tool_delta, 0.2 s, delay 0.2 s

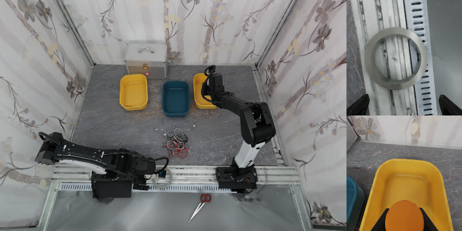R 197 837 663, -5 58 81, 100 -2 8, 39. L -113 906 168, 36 93 -8, -14 -3 -99, 96. Camera 963, 0 88 48, 100 0 0

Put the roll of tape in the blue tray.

R521509504494507505461 L493493505504497498501
